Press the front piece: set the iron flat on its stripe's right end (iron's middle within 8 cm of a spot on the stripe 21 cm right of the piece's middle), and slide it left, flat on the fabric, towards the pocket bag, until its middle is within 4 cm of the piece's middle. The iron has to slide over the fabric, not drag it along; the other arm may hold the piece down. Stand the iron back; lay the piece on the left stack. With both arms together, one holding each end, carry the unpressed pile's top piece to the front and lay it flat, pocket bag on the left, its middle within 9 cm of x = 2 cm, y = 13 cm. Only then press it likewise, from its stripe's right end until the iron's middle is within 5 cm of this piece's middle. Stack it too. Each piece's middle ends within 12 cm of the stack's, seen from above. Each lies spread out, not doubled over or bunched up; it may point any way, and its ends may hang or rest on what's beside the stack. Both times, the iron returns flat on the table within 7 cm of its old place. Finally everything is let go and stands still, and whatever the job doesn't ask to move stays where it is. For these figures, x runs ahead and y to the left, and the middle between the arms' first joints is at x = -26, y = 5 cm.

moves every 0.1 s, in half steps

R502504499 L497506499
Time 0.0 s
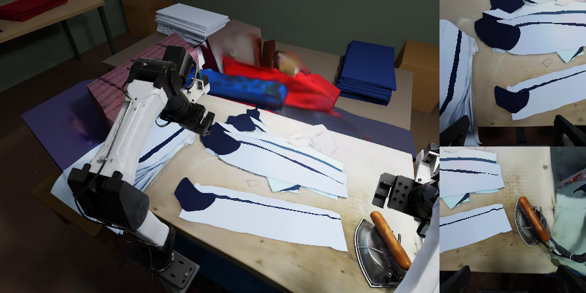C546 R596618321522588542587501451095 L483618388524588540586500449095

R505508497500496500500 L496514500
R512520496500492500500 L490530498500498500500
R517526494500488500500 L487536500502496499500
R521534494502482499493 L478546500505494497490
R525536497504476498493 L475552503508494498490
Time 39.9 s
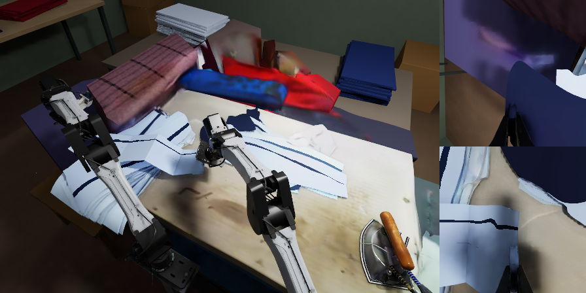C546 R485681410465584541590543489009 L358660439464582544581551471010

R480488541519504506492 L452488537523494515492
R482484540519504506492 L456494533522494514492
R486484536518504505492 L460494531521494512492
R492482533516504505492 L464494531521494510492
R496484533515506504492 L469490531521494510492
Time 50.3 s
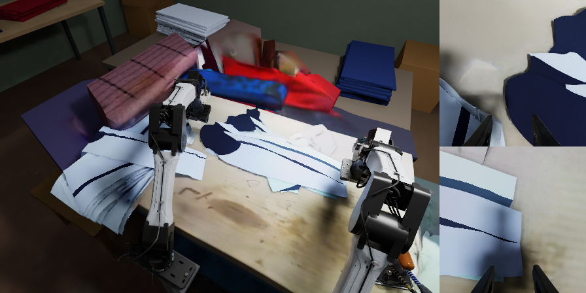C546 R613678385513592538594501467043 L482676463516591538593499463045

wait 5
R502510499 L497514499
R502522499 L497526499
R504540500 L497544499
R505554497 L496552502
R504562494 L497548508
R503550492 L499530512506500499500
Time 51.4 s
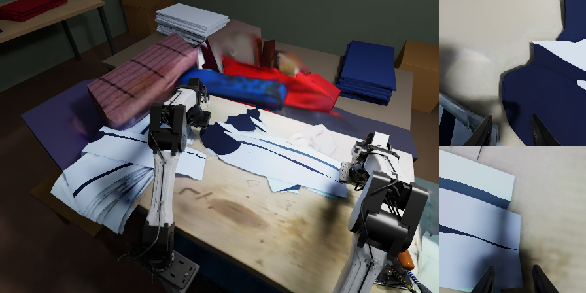C546 R614683385513591539594501467043 L482684461515592535593499464045

R499540494 L500526513506500499500
R499534494 L500526513506500499500
R498536492 L498528510
R498538492 L500530509
R498538492 L499530507
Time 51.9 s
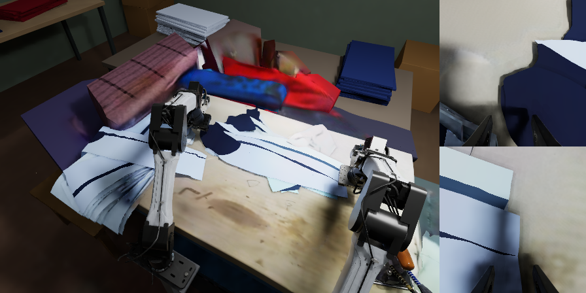C546 R615687386514591539594500467043 L482688462515592537593499464045

R496538491 L499528507
R495538489 L498530505
R495534489 L499524507
R496528491 L498522505
R496522491 L496520502
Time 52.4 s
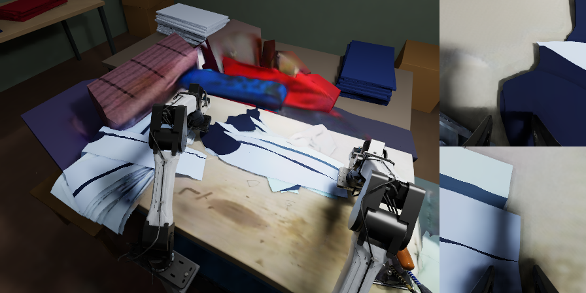C546 R615690386514591539594500467043 L482690463516591538593499463045

R495520489496500502460 L496520500498500501460
R495520489496500502460 L496518500498500501460
R494520487495500503479 L497518499499500503478
R491516491496500504492 L500516496498500501493
R491514491495500503492 L498514496498500501493
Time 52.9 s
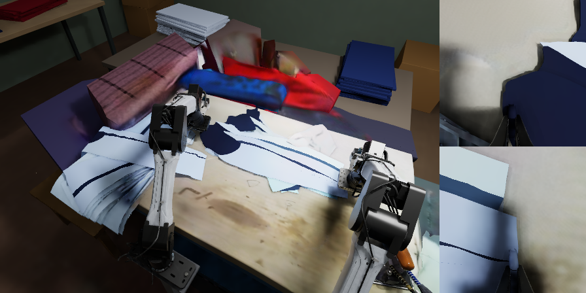C546 R616690385515591539594499466009 L482690463516591539593499464009

R491514491495500503492 L500512496498500501493
R493514490 L500510496
R493512490 L500510496
R493510490 L498510496
R494510492 L498508496
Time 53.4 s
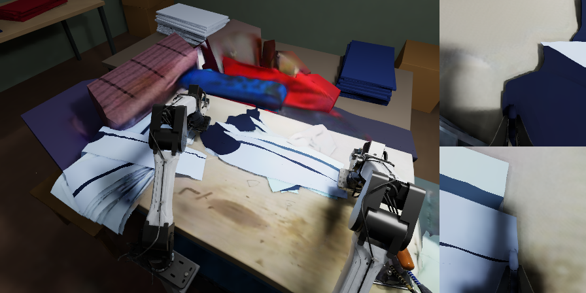C546 R616691385515591539594499466009 L482691463516591539593499464009

R494510492 L500508496
R494510492 L500508496
R495508494 L498508496
R496508496 L498508496
R496506496 L500506496
R496506496 L500506496
R496506496 L498508496
R496506496 L498506496
R496506496 L500506496
R496506496 L500506496
R496506496 L500506496
R496506496 L500506496
R496506496 L500506496
R496506496 L500506496
R496504496 L498506496
R496506496 L498506496
R498498496 L501500497
R496490497 L501492497
R497472495 L501474497
R497456495 L502456499
R496430493 L499428498
R498406496 L498404496
R504386498507498496492 L495384494
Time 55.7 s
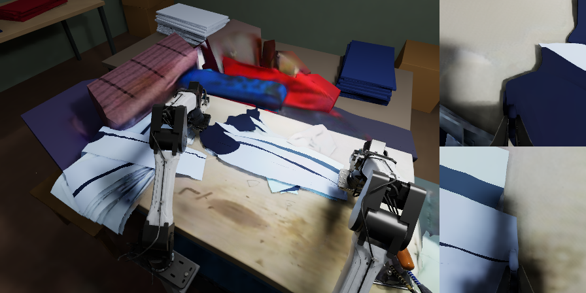C546 R614690382511594532594501465009 L482687462515593535593499464009

R505368502511496495492 L492370493506498499493
R508358503518494491492 L487370482508496498493
R509350505523494488492 L481360476512496496493
R509356500527492487492 L475358463518494496493
R507366496529490486492 L470360452520494495493
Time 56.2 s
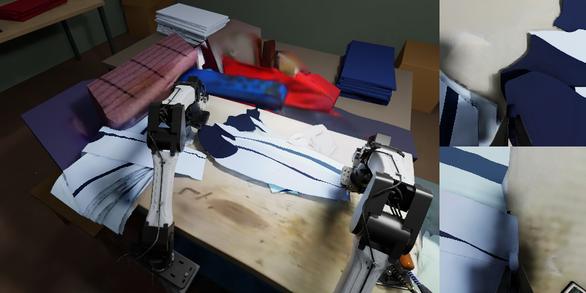C546 R610681375508596525594502465009 L480680454513595528593498463009

R503384487529488486492 L460374446522492496493
R502398486529488486492 L456384452524490495493
R505402488532488484492 L458398452524490495493
R510402493534488483492 L460402455527492496493
R512404496536488482492 L461408457529492495493
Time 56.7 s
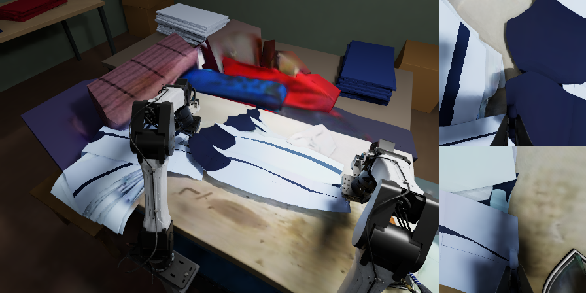C546 R604677363504597523595503469009 L472674436512596526595497468009

R512408501538488481492 L461410457530492497493
R511414499538488481492 L460414460531492496493
R513418500538488481492 L460418460531492496493
R513420500537488480492 L460422460530492497493
R514422502537488480492 L460424460530494497493
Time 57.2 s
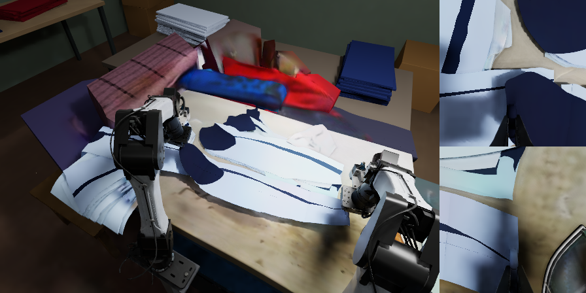C546 R599677352502597524596505473009 L464672420511596527596497473009

R513424500537488480492 L462428459530494497493
R513424500537488480492 L461430457530494498493
R513426500535488480492 L461432457529494499493
R513428500535488480492 L461436457529494499493
R513432498535488480492 L458438456527494500493
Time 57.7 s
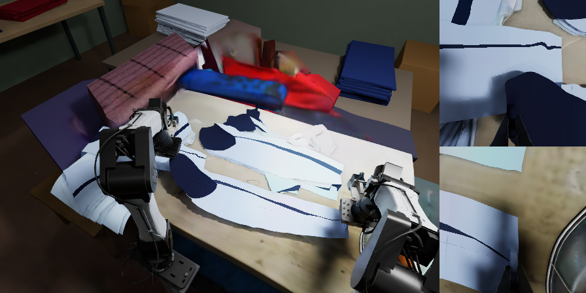C546 R595676342500597525597506477009 L457670404510595529597497477009

R513434496534488479492 L458442452527494500493
R513440498534488479492 L461450452525494501493
R515446499532488480492 L461458452525494501493
R517458503532488480492 L464474460522494500493
R519468506531488478492 L469486464522494500493
